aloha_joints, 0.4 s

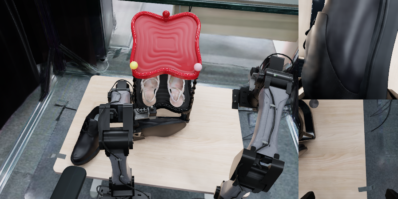R joints -14 78 98 -84 -6 -11, 278 -228 294, 45 2 -90, -1 -100 -3, 92. L joints 10 90 58 -47 20 85, 307 180 69, 22 -30 -93, -96 -24 -15, 92. Camera -366 54 974, 68 7 -73, 13 -99 1
[0.171, 1.573, 1.018, -0.824, 0.355, 1.486, 1.00, -0.245, 1.356, 1.707, -1.466, -0.113, -0.199, 1.00]

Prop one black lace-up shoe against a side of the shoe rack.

[0.167, 1.605, 1.036, -0.836, 0.337, 1.485, 1.00, -0.245, 1.356, 1.707, -1.466, -0.113, -0.199, 1.00]
